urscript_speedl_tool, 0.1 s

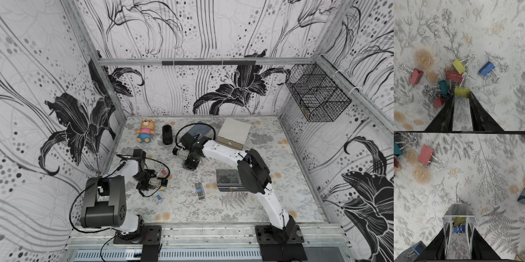R -46 829 454, -29 95 11, 31 -2 95, 33. L -230 847 342, 23 97 3, -19 7 -98, 26. Camera 882, 0 76 64, 100 0 0

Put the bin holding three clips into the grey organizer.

speedl(in_tool([-0.203, 0.093, -0.185, -0.54, 0.15, 1.49]), a=5) # right
rq_move(174) # right
speedl(in_tool([0.224, 0.040, -0.028, 0.47, -0.04, -0.88]), a=5) # left
rq_move(215) # left
